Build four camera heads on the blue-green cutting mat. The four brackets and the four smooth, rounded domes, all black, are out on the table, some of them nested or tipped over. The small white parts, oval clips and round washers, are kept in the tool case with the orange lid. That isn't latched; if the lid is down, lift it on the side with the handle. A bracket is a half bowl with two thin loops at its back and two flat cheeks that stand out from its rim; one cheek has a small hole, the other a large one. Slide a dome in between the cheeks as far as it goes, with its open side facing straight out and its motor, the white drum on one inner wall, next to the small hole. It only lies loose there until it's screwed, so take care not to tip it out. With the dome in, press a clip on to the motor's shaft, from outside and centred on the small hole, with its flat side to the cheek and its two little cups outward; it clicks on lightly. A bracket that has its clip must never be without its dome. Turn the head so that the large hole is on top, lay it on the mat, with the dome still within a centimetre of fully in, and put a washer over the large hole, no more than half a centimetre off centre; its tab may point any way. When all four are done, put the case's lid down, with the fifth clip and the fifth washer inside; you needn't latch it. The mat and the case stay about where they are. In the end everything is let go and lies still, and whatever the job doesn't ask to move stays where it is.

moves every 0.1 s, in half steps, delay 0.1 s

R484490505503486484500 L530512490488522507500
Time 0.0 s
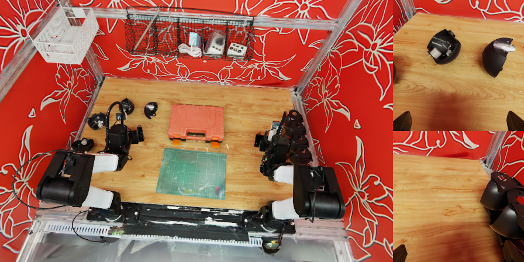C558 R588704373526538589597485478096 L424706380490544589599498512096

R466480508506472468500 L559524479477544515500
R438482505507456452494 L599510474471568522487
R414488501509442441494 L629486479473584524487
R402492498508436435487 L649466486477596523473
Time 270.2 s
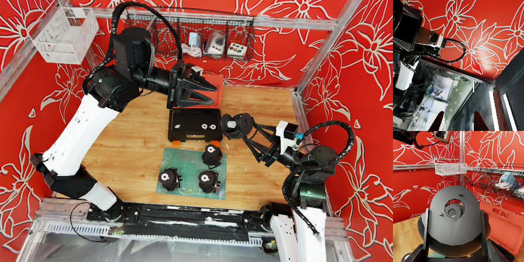C558 R539635331420492559559501580058 L509593328596508473516406531029

R439606552478514465490
R435598548484512467490
R433594548488512469490
R429594548490510470490
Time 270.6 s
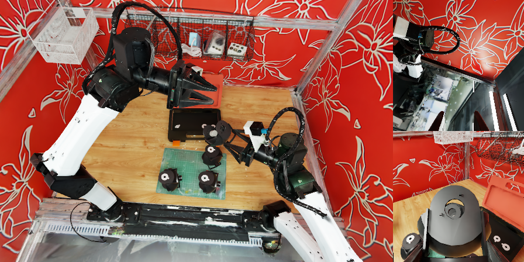C558 R525654337419518556557506582059 L509593328596508473516406531029

R426584546495508474490
R422572544499506480490
R418566543501506482490
R412560539501504484490
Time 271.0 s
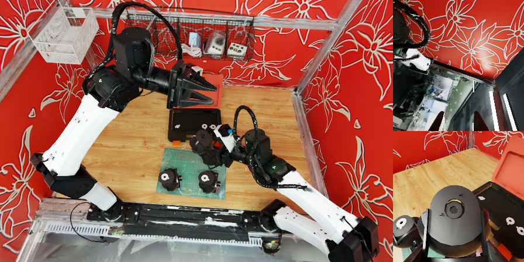C558 R511675341424541550557506582059 L509593328596508473516406531029

R406558539499502486490
R400548542499502490490
R400526544504500496490
R402516542506500502490
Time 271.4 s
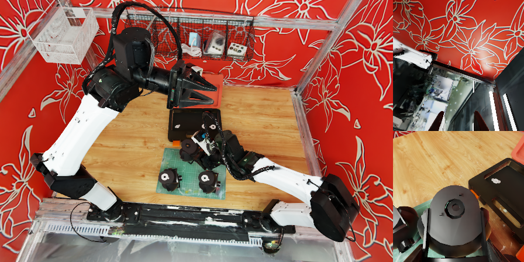C558 R498694344431558543555504583059 L509593328596508473516406531029

R428510534508500508490
R449510525509502510490
R471504516509504510490
R479500511507502510490
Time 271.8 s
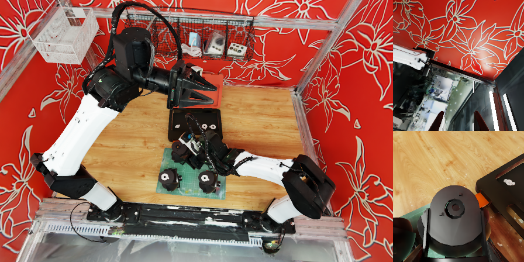C558 R489701347433562541554502584059 L509593328596508473516406531029

R484496507507502510490
R488496505504502508490
R490496503502502508490
R490496503502502508490
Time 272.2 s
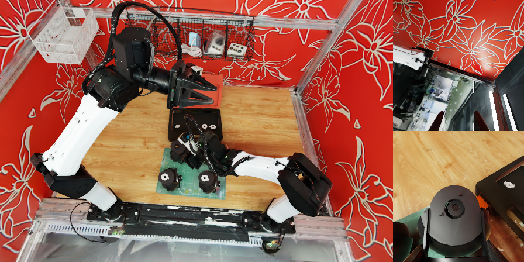C558 R488702348432560542554501584059 L509593328596508473516406531029

R490496503502502508490
R492496502502502506490
R492496500
R494494500
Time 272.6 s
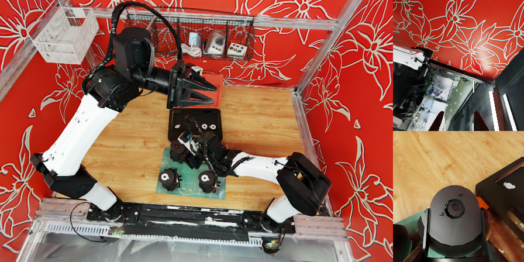C558 R488702348432559543555502584059 L509593328596508473516406531029

R496496500
hold
hold
hold
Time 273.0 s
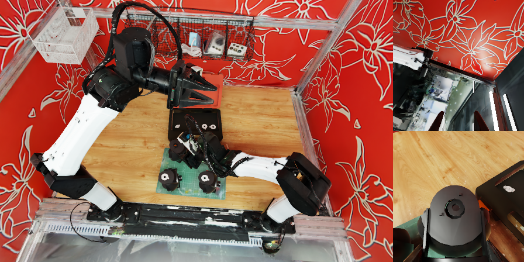C558 R487701348431558544555502584059 L509593328596508473516406531029

hold
R508516496493500490490
R514530491489500481490
R506530498484500473490
R494518504484500471490
R485502511491498478490
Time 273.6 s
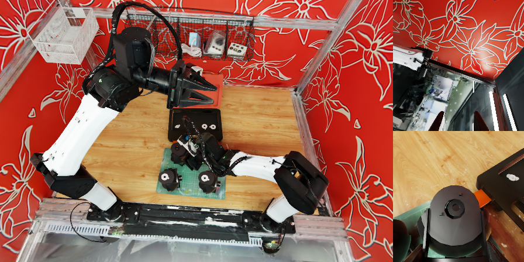C558 R488706347436565541556502583059 L509593328596508473516406531029

R487500511493498484490
R498514502493498486490
R504524498495498488490
R506516496498498492490
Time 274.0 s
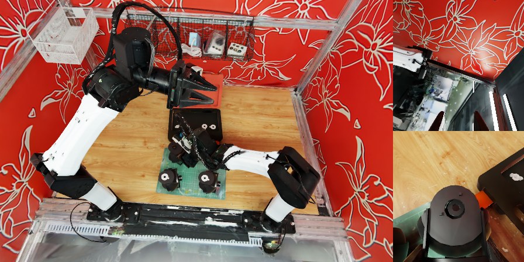C558 R485707349440570539556502583059 L509593328596508473516406531029

R502508498500498494490
R502504498
R502504498
R504504498
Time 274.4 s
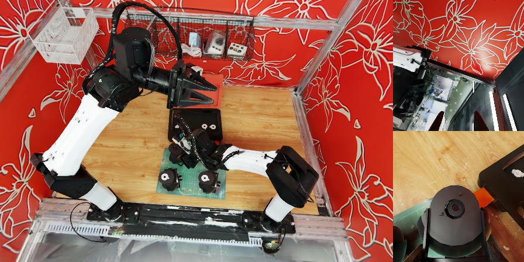C558 R486708349441571538556502583059 L509593328596508473516406531029

R504504498
R504504500500498496520
R504504498500498496520
R506506498498498494515
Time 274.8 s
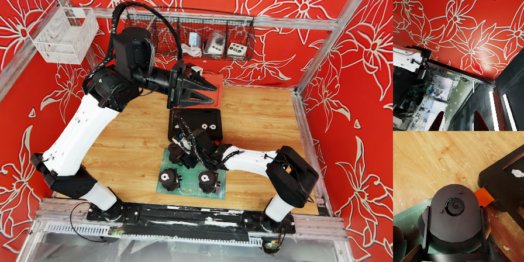C558 R486708349441571538556501583070 L509593328596508473516406531029

R508506496496498494500
R514498491496498494500
R519488487
R527472482
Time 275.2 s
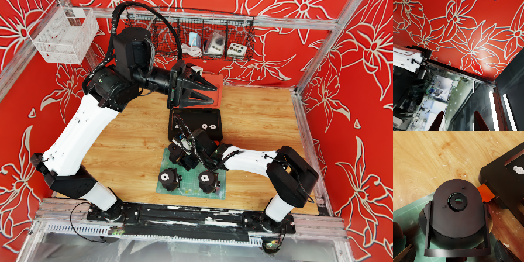C558 R487709348443574537555501583078 L509593328596508473516406531029

R533452480
R537442480
R541448478
R537466480498502500500
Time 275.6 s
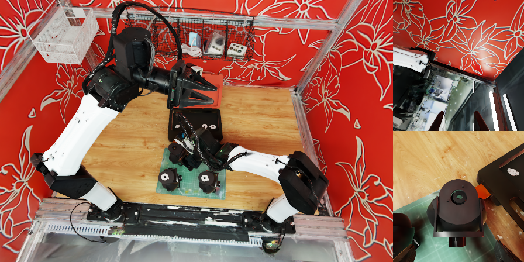C558 R489702346442572538554500584078 L509593328596508473516406531029

R533476482
R525486487
R522496491
R518500493
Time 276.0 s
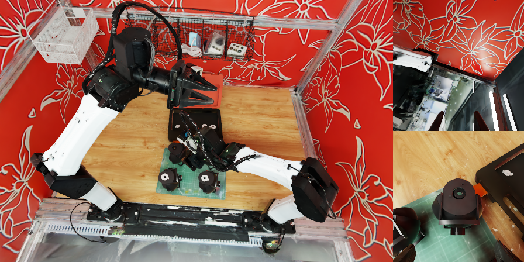C558 R492697344442572538554500584078 L509593328596508473516406531029

R514498495
R514496497
R512496497
R510496497
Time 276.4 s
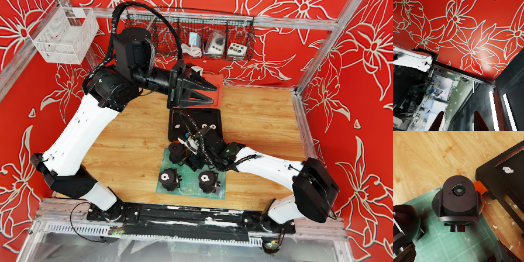C558 R493697343443573537555500584078 L509593328596508473516406531029

R506500496
R504504496
R502504496
hold
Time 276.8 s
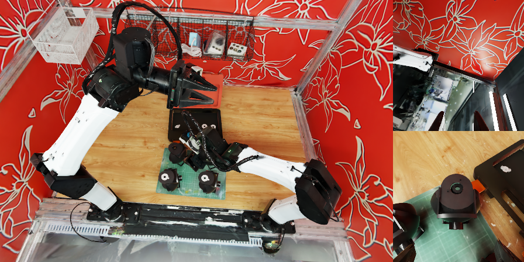C558 R494697343443573538555500583078 L509593328596508473516406531029

hold
hold
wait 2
R518496497498504496500 L499524526505484512500
R540492494494508492500 L499548552509468522500
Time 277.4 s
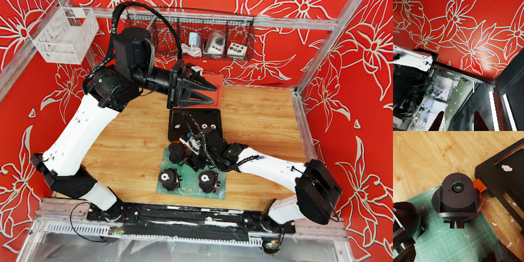C558 R494697343443573537555501584078 L509593328596508474516406531029

R566466496494514492500 L494574574512454535500
R582446499496520494500 L489596587512448543500
R590428503496524496500 L483614591515450549500
R590418505498524496500 L479626589515452553500
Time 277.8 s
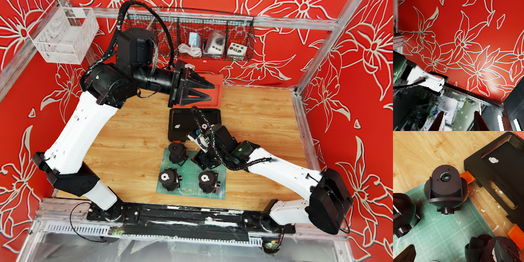C558 R504691343446574540561501580078 L508601338597523494523407529029

R589412509498526496500 L479636587515458555506
R589416507498524496500 L479644585515462557506
R582424505498524496500 L483656583513468559505
R578432506498522496500 L487658581515472559500
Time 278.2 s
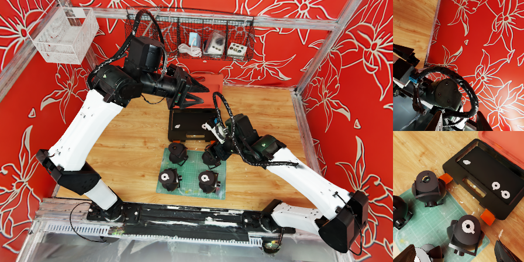C558 R518676345451573548571501570078 L505618350588545516540413528034

R564442504498518496500 L488656579515478557500
R554448505498514498500 L490652575515480555500
R538458504498510498500 L498648570515486555500
R528466502500506498500 L502644568515488553500
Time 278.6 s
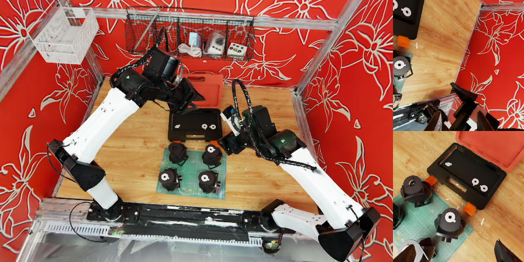C558 R529667347457573554579501562078 L503641362569567528560426530035

R514476501 L506640570517492553500
R508482502 L506640570517494551500
R502484502 L506638570517496553500
R498484502 L506638568515498553500
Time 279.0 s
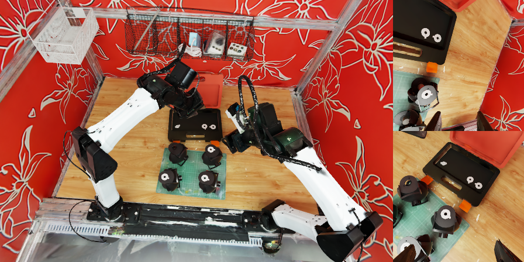C558 R532664347459573554580501559078 L505663372549581534576442529035

R496486504 L506638566513500555500
R496486504 L508632566513500555500
R496486504 L510620566515502553500
R496488504 L509614562513504553500
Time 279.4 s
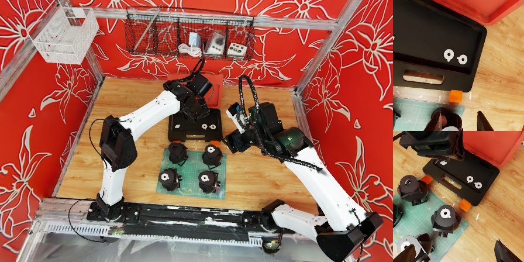C558 R532664347459573554580501560078 L507686382525590536589464527035

R498494504 L507608554511506551500
L507604548507506552500
R498504502 L502592536505506546500
L502580528504506540500
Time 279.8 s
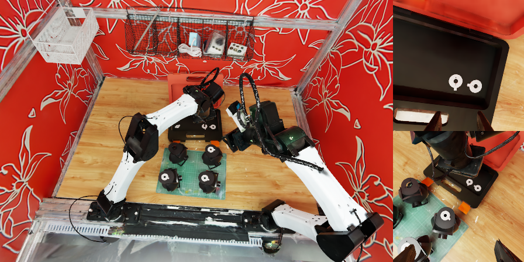C558 R532662347458573555580500560078 L511704393507591540596483523035

L497562514502504534500
L496546508501504526500
L494530498499502520500
L489522491499502518500
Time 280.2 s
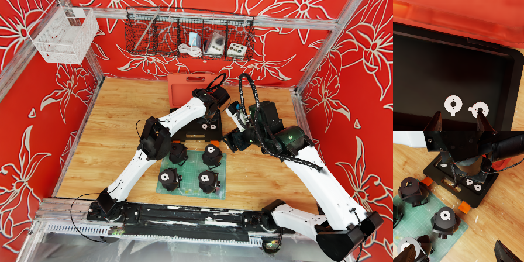C558 R531662347458573554580501560078 L513712398499591542598492520035

L489516489499500514500
L491514486499500512500
L493516484497500512500
L493516484497500512500
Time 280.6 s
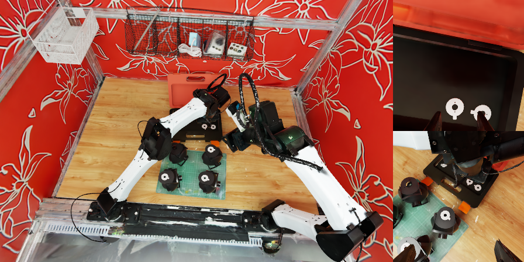C558 R531662347458573554580501560078 L513713399497591542598494520035

L493516484497500512500
L491516484497500510500
L493510490498500506500
L494506498
